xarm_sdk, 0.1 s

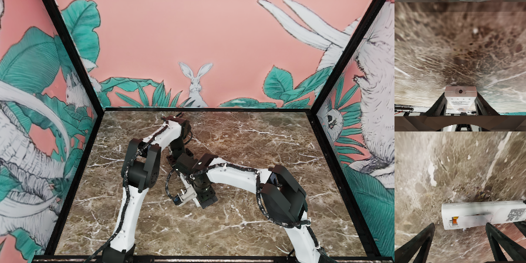R 254 47 36, 8 3 -100, 86 51 9, 89. L 364 120 17, -33 -16 -93, 51 -86 -3, 48. Camera -109 61 881, 63 0 -78, 1 -100 0
right.set_servo_cartesian([253.7, 47.3, 36.3, 175.0, 0.9, 120.6])
right.set_gripper_position(834)
left.set_servo_cartesian([363.9, 119.7, 17.2, -178.2, 21.7, 31.1])
left.set_gripper_position(447)

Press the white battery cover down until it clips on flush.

right.set_servo_cartesian([256.9, 51.1, 43.2, 173.6, 0.3, 120.8])
right.set_gripper_position(828)
left.set_servo_cartesian([367.3, 117.8, 10.2, -178.6, 21.3, 31.8])
left.set_gripper_position(280)
